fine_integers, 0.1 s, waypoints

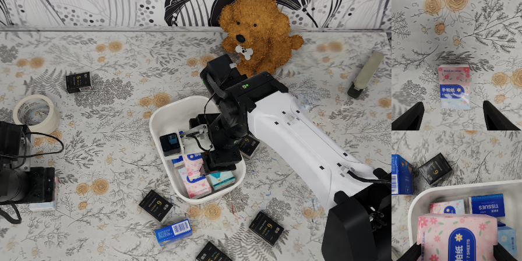R 332 -34 116, -9 42 -90, 95 30 5, 66. L 275 311 77, 27 8 -96, 10 -99 -6, 72. Camera 52 -39 808, 44 2 -90, 2 -100 -1
33233,-3388,11574,-16308,-22526,-4280,6621,27473,31095,7655,-30364,-1346,-4263,7186

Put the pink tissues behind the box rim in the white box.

31308,-2310,9568,-15092,-22656,-3545,5261,26970,31432,5531,-31003,-1478,-3750,7283
